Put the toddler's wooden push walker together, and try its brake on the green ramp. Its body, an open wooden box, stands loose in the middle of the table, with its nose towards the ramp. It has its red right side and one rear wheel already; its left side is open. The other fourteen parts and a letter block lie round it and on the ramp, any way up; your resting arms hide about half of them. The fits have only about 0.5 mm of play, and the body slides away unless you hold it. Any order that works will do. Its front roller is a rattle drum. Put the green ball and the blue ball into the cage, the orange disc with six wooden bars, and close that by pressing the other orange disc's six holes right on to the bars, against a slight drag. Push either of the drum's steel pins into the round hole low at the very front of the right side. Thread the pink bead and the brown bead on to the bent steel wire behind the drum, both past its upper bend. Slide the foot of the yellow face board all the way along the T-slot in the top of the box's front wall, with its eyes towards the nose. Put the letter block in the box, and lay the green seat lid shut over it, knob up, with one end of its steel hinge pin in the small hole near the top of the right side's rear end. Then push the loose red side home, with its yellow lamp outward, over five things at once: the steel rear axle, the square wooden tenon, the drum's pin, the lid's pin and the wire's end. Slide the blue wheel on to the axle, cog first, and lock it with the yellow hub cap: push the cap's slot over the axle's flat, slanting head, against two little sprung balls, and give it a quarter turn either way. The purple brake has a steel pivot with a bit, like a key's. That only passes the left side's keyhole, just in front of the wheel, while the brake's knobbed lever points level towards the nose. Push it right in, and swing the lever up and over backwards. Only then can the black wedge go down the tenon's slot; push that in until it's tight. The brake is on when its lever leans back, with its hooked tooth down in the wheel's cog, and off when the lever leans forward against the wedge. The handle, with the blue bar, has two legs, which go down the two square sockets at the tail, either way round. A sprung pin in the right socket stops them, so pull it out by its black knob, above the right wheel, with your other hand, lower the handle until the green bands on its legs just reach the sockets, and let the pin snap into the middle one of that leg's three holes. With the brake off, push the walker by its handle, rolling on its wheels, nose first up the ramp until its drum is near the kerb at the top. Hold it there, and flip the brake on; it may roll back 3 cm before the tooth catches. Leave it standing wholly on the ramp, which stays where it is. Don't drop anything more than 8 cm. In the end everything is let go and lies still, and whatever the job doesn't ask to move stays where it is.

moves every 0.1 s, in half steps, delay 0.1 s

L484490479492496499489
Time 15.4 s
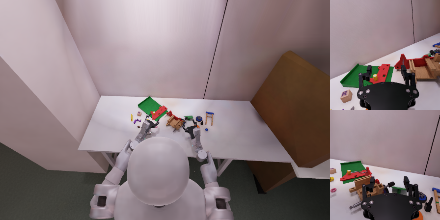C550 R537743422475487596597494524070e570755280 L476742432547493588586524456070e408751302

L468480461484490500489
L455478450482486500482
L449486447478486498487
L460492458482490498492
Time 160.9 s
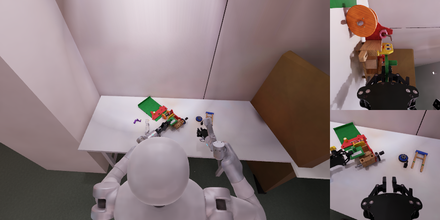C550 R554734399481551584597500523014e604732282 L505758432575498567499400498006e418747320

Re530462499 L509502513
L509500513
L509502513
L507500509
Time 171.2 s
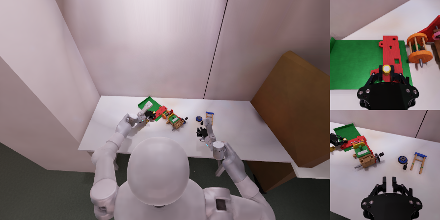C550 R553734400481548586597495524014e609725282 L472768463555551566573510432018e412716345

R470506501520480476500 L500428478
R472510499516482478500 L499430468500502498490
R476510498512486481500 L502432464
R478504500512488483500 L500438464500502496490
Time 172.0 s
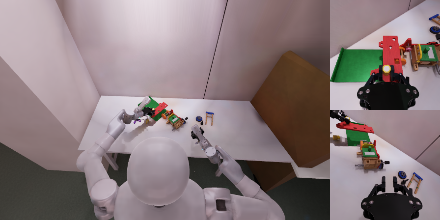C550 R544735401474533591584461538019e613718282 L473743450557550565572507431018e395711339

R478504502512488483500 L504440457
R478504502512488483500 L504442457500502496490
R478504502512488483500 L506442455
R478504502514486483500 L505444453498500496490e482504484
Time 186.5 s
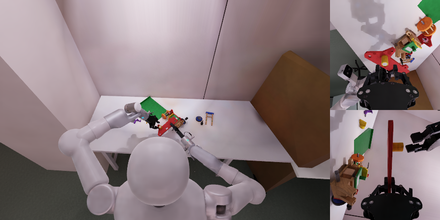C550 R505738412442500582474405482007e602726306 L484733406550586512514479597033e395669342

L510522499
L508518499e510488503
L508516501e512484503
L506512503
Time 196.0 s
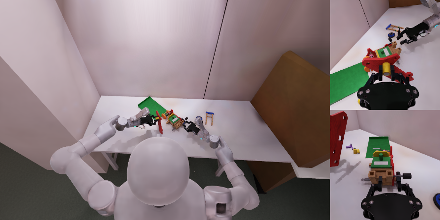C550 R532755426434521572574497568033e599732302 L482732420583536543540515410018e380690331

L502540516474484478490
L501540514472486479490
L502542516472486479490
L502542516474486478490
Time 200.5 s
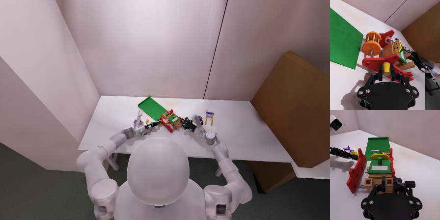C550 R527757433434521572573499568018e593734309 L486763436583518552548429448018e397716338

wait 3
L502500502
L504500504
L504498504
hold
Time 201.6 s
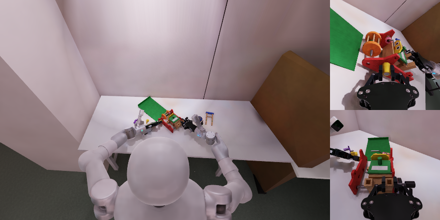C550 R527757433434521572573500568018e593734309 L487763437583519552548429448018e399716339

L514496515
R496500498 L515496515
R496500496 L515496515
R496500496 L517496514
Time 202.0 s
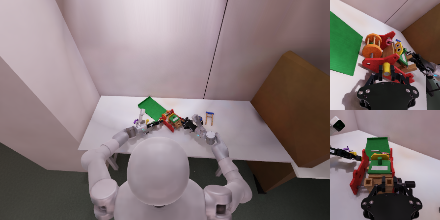C550 R528757433434521572574500567018e593734309 L490763439583519552548429448018e402716341

R496500498 L520496516
R496500498 L517496514
R496500498 L515496509
R496500498 L515496509
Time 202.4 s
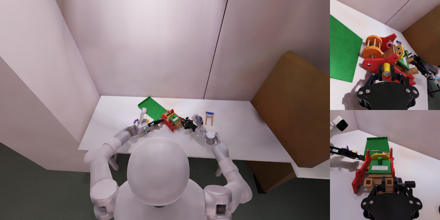C550 R528757433434521572574500567018e593734309 L491764442583519552548429449018e405717342

R496500498 L517496508
R496500496 L519494508
R494498497 L521492508
R494498497 L517492504
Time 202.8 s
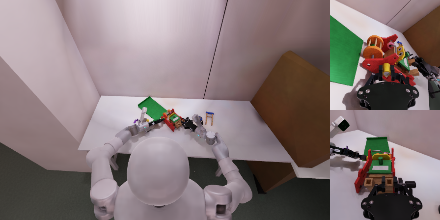C550 R528757433435521573574499567019e593734309 L492764443583519553549429449018e407717343

R494500497 L514492499
R494500497 L512494497
R494500497 L512494497
R494500497 L512494497
R494500497 L512492497
R494500497 L512492497
R494500497 L512494497
R494500497 L514494497
R494500497 L512494497
R494500497 L512494497
R494500497 L512494497
R494500497 L512494497
R494500497 L512494497
R494500497 L512494497
R494500497 L507494493505500493490
R494500497 L501494490509498491490
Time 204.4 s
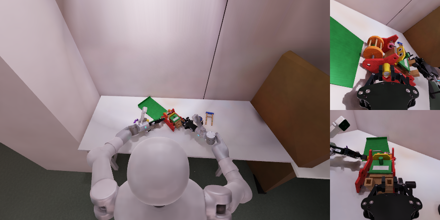C550 R529757433435521573574499567019e593734309 L492764444583518553549429448018e408717343

R494500497 L497498488509498491490
R496500498 L495500488507496491490
L493502489507496491490
L491502487507496491490
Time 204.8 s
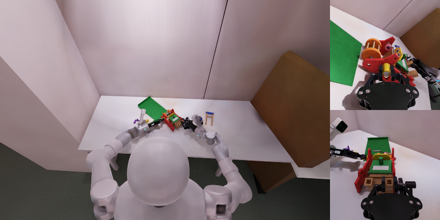C550 R527757433434521572573500568019e593734309 L491763442582510556546430445018e407720341

L489504489505496493490
R504500502 L489506489505496493490
R506500503 L491506493
R506500503 L489506493504498496490
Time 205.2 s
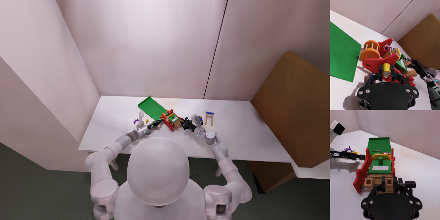C550 R527757432433521571573500568019e593734309 L490763441581503559544431443018e405722339

R506500503 L487506491506496495490
R504500504 L489508495
R504500502 L494506499
R504500502 L494506501
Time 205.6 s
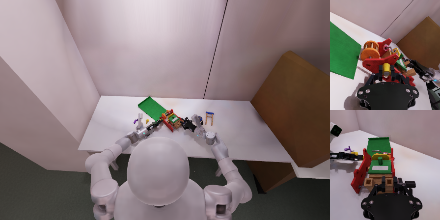C550 R527757433433521572573500568019e593734309 L488763439580499560543431442018e405724338

L494506501
L494506501
L494506501
L494506501
L496506500
L496504500
L496504500
L496504500
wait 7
L495502494500496500490
L491502491498494500490
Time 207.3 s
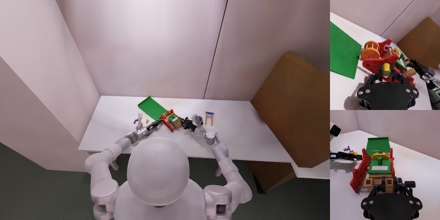C550 R527757433434521572573500568018e593734309 L488763439580499561544431442018e404724338

L492500485496494498490
L498498482496494496490
L505496487
L511496491
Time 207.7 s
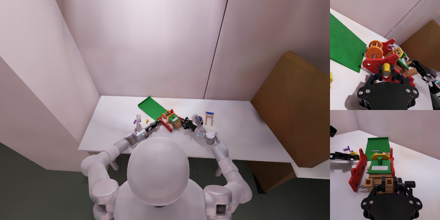C550 R527757433434521572574500568018e593734309 L484764439576501565547430446018e400724335

L500500500500500500490
L500500500
hold
hold
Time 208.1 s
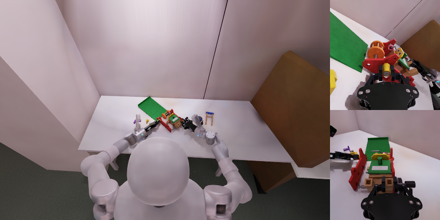C550 R527757433434521572574500568018e593734309 L483764439576501565547430446018e400723335

hold
L508496497498500500490
R500500500498500502490 L512492495
R500498500 L517482490
L518478494
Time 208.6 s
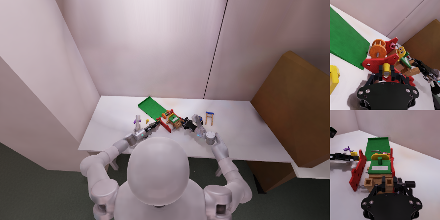C550 R527757433434521572574500568018e593734309 L483765438575503566549430448018e399723335

R500500502 L520478498
L524480500
R500500502498500502490 L526478497
L522478498
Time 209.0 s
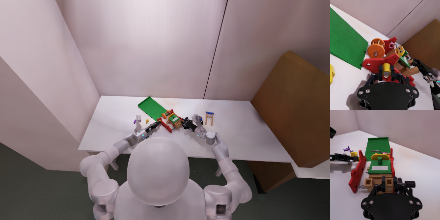C550 R528757433434521572573501568018e593734309 L484765437575504566549430448018e399723335

L518480500
L514480501
L514480501
L514480501
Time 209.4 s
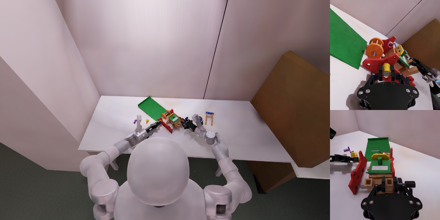C550 R528757433433521572573502568018e593734309 L485765437575504566549430448018e399723335

L512480501
L510484503
L506490503
L504494502
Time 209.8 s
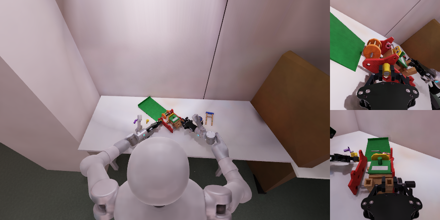C550 R528757433433521572574502568018e593734309 L487763437576502565548430447018e399723335

hold
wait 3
L500498502498498500490
L502496502
L502496500
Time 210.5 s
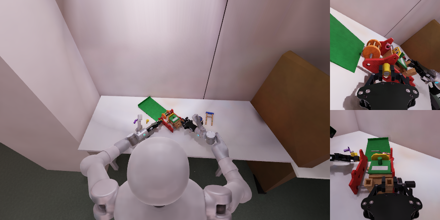C550 R528757433433521572574502568018e593734309 L487762437575502566548430447018e399723335

hold
L502500504
L505500506
L507500507
L509502507
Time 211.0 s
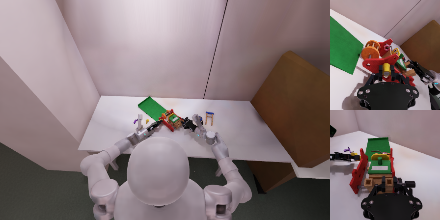C550 R528757433433521572574502568018e593734309 L488762438575502566548430447018e400723336

L507502505
hold
hold
hold
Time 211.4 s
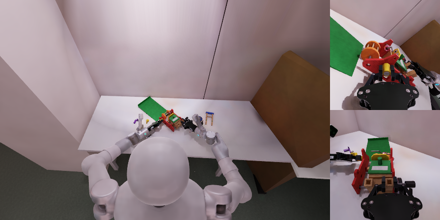C550 R528757433433521572574502568018e593734309 L489762439575502566548430448018e401723336

L502502502
L505502506
L507502507
L507500507
L509500507
L509500507
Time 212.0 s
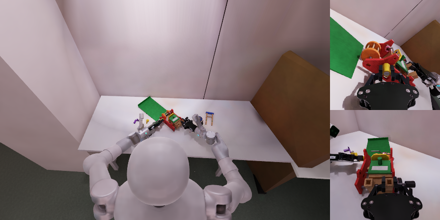C550 R528757433433521572574502568018e593734309 L490762440575503566548430448018e403723337

L509500507
L509500509
L507500505
hold
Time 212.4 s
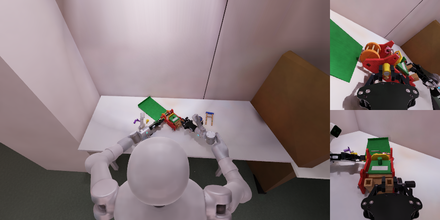C550 R528757433433521572574502568018e593734309 L492762442575503566548430448018e405723338

hold
hold
L504502504
L507502507
L509500507
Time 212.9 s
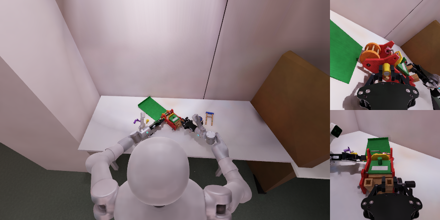C550 R528757433433521572574502568018e593734309 L492762442575503566548430448018e406724339

L507500507
L507500507
L507500505
L507500505
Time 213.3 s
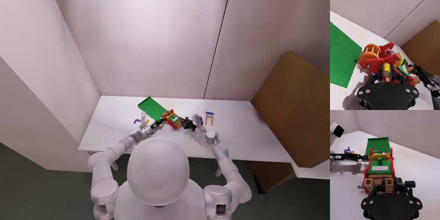C550 R528757433433521572574502568018e593734309 L494762444575503566548430448018e408724340

L507500507
L504500504
L500500498
hold
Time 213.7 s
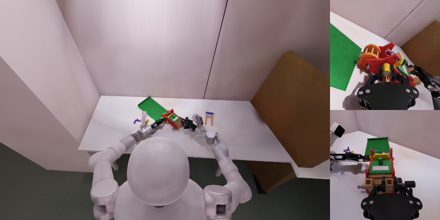C550 R528757433434521572574502568018e593734309 L495762444575503566548430448018e409724340

hold
hold
hold
L500502500500500500514
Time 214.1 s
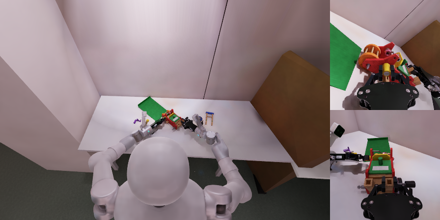C550 R528757433434521572574502568018e593734309 L494762444575503566548429448018e409724340

L500500500500500500508
L500500500500500500505
hold
hold
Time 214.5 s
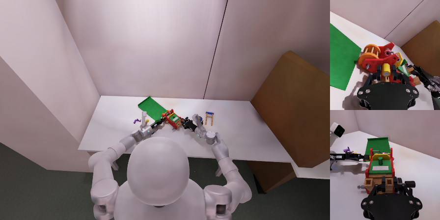C550 R528757433434521572574502568018e593734309 L494762444575503566548430448026e408724340

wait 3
L480500484
L463500467
L441498472499496510500
L438494478500492520500
L432482487503490526500
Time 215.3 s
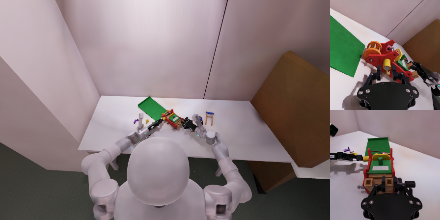C550 R528757433434521572574502568018e593734309 L487762439574506567552432449025e399721336

L429480491501490530500
L451484497500494520500
L451488497502494520500
L439496492501492526500
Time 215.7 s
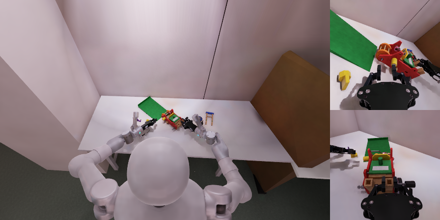C550 R528757433434521572574502568018e593734309 L475759438567518572567442453025e388714332

L445492495502494520500
L447494497502494520500e471486475
L437502494501492526500e469484471
L445500495500492518500
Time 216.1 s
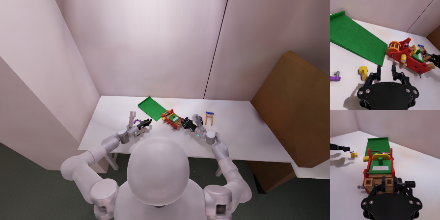C550 R528757433434521572574502568018e593734309 L463759437559529575578455456025e382709328

L445504493500492520500
L437508492501492526500
L445506495500492520500
L447508495500492520500
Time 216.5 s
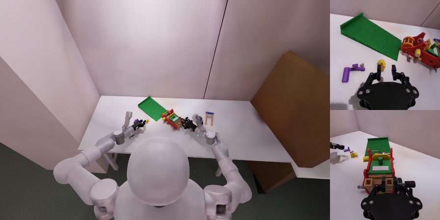C550 R528757433434521572574502568018e593734309 L451761436549537579586468461025e377706323

L439516492501492526500
L447512495500494522500
L457512496500494518500
L461512496502494518500
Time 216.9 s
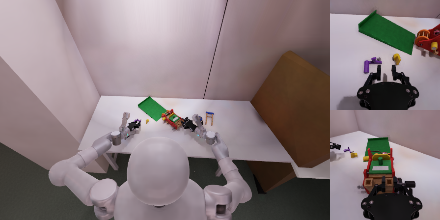C550 R528757433434521572574502568018e593734309 L441763435539544581592482466025e374703320

L461514496500494516500
L470512497499496512500
L480506498501498508500
L484508498501498508500
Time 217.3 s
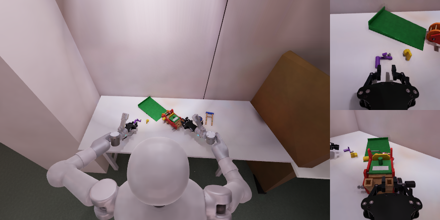C550 R528757433434521572574502568018e593734309 L434766435531547582595491469025e373702319

L486508497501498508500
L486508497499498506500
L486508497499498506500
L486506497501496506500
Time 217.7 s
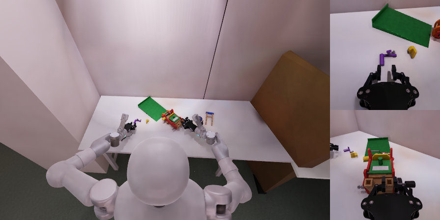C550 R528757433434521572574502568018e593734309 L431767434528548583595496470025e373702319

L486506497501498506500
L492504499
L496504498
L496502498
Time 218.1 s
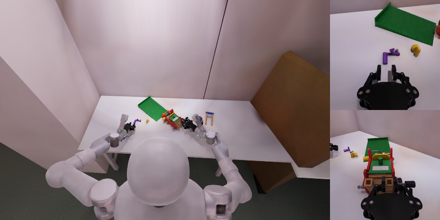C550 R528757433434521572574502568018e593734309 L429768434526549583596499471025e373702318

L496502498
hold
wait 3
L504510516500498502500
L509516527
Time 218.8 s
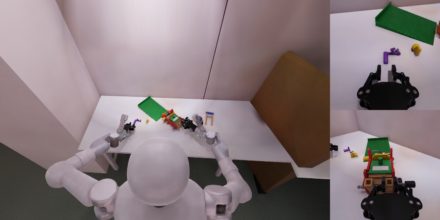C550 R528757433434521572574502568018e593734309 L429768434525549583596499472025e373702319

L515518529
L508512517
L506510516
L506510516
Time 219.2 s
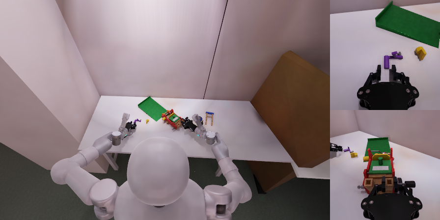C550 R528757433434521572574502568018e593734309 L430771439524549584596500472025e376704323

L510510515
L507508513498500502500
L505506510
L505504512
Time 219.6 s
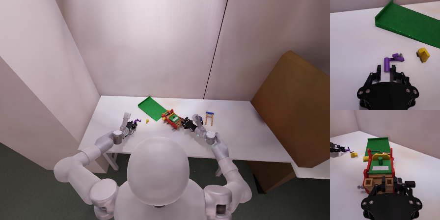C550 R528757433434521572574502568018e593734309 L431773442524550583596501472025e378705325

L505506514
L507504509
L504502504
hold
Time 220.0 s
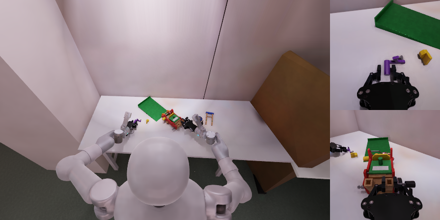C550 R528757433434521572574502568018e593734309 L431774443523550583596501472025e380705327

L502500500502500498480
L502500500500500498480
L500502500500500500488
L500502500500500500494
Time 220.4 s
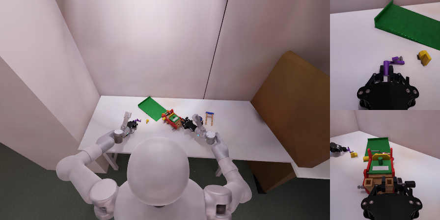C550 R528757433434521572574502568018e593734309 L432773444524550584596500472013e380706327

L500502500500500500494
L500502498500500500493
hold
hold
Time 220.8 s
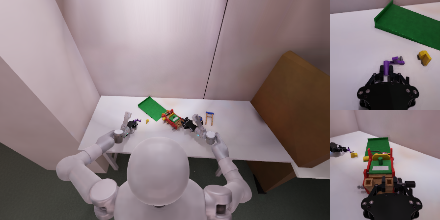C550 R528757433434521572574502568018e593734309 L432773444524549584596501472013e380705327

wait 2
L500476500
L500452500
L526438497502508500490
L554438495504516500490
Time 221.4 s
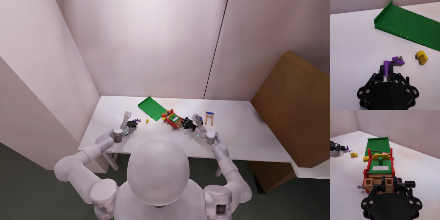C550 R528757433434521572574502568018e593734309 L432770442524551582596501471013e379704326

L571452491502518498490
L571460491502518498490
L573466491502518500490
L573472491502518500490
